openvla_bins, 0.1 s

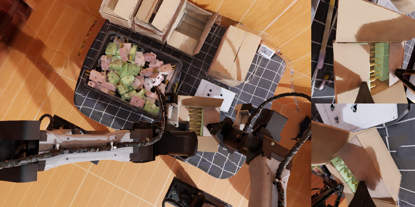R 171 74 712, -45 -22 86, 60 64 48, 0. L 85 70 713, 49 -17 85, 87 2 -50, 0. Camera 784, 0 -12 -99

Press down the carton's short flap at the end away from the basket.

128 125 124 121 131 134 0 127 129 122 128 128 127 0
